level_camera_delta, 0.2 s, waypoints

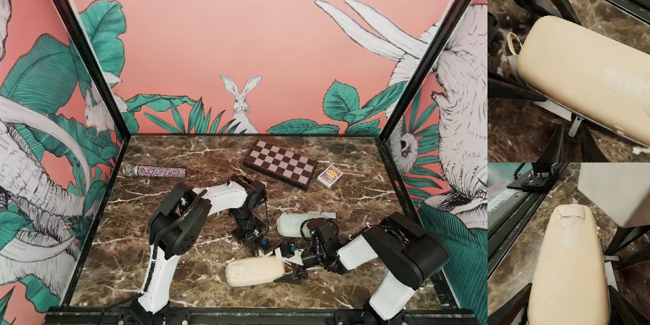R 100 871 286, -89 43 -12, -13 1 99, 77. L 41 874 342, 30 84 -45, -84 1 -54, 19. Camera 895, 0 78 63, 100 0 0

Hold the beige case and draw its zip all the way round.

R501501501500500500487 L497499498500502500493
